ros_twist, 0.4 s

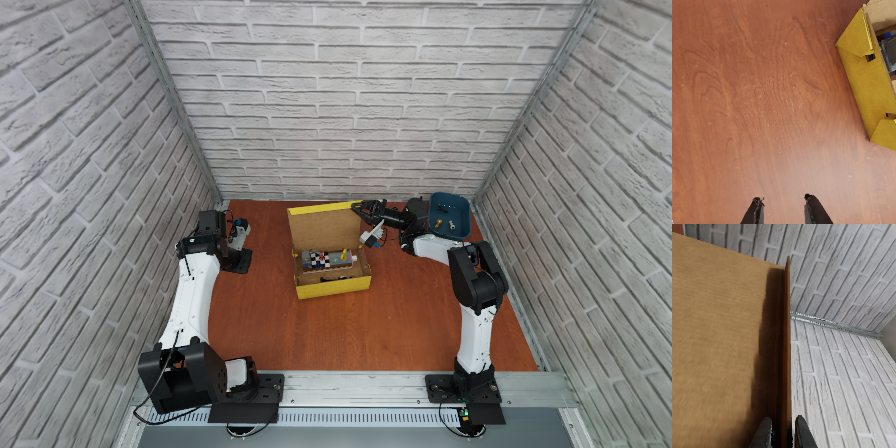R 464 -4 263, 25 96 11, -27 -4 96, 14. L 294 330 204, 41 -6 -91, -17 -99 -1, 22. Camera -124 64 901, 63 -1 -78, 0 -100 1

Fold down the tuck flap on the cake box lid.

right_twist: {linear: {x: 0.002, y: -0.001, z: 0.001}, angular: {x: 0.00, y: 0.01, z: -0.02}}
right_gripper: {position: 0.014}
left_twist: {linear: {x: 0.000, y: 0.000, z: 0.000}, angular: {x: 0.00, y: 0.00, z: 0.00}}
left_gripper: {position: 0.022}
